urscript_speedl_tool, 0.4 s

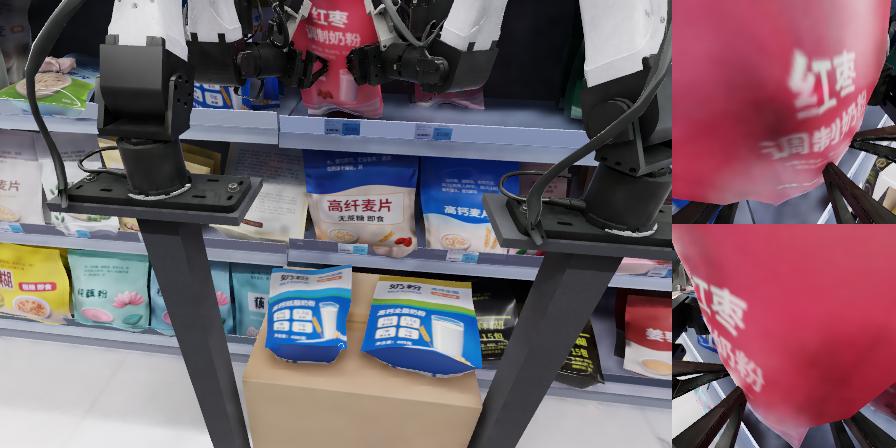R 58 132 774, -50 9 86, 84 -18 50, 73. L -45 137 787, 69 9 72, 69 22 -69, 74. Camera 282, 1 56 83, 100 -1 0

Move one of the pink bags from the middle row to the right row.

speedl(in_tool([0.134, -0.072, -0.085, 0.13, -0.01, 0.08]), a=5) # right
rq_move(67) # right
speedl(in_tool([0.117, 0.057, -0.084, -0.09, -0.06, -0.10]), a=5) # left
rq_move(65) # left
